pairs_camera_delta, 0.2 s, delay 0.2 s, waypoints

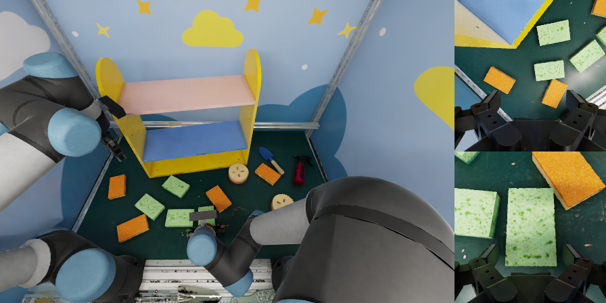R -84 314 736, -6 24 97, 99 -8 9, 85. L -375 -1 602, -2 62 79, 77 51 -39, 85. Camera 800, 2 -63 -78

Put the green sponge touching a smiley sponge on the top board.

R: position x=+0 y=+5 z=+8 rotation rx=-0.2 ry=+0.0 rz=+0.0 grip=-40 | L: position x=+0 y=+0 z=+0
